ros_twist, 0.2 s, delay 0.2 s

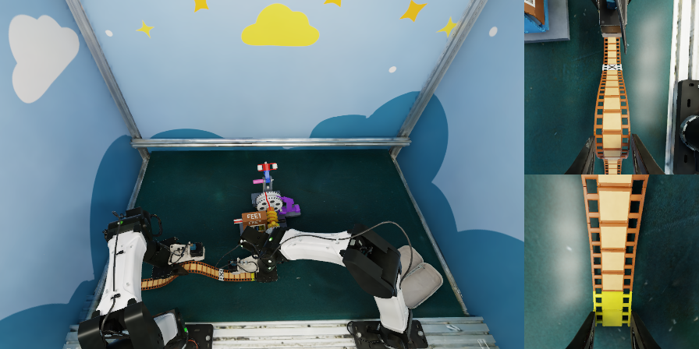R 184 66 14, -2 20 -98, 100 8 0, 34. L 169 286 134, 4 -44 -89, -100 -7 -1, 34. Camera -112 78 906, 63 -3 -78, -2 -100 2

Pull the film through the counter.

right_twist: {linear: {x: -0.009, y: -0.069, z: 0.120}, angular: {x: 0.31, y: 0.10, z: 0.14}}
right_gripper: {position: 0.000}
left_twist: {linear: {x: -0.007, y: -0.028, z: 0.046}, angular: {x: -0.36, y: -0.02, z: 0.03}}
left_gripper: {position: 0.000}
